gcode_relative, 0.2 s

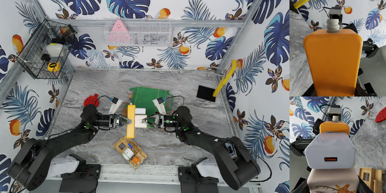R 202 -25 227, 1 100 0, 49 -1 -87, 58. L 195 45 226, -1 -100 -2, -45 -1 89, 49. Camera -116 -43 903, 56 3 -83, 3 -100 -1

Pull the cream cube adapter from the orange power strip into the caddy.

T1 G91 G1 X-0.8 Y-3.9 Z0.6 A0.0 B0.0 C0.0 S46.4
T2 G91 G1 X-0.8 Y3.0 Z-0.1 A0.0 B0.0 C0.0 S37.9
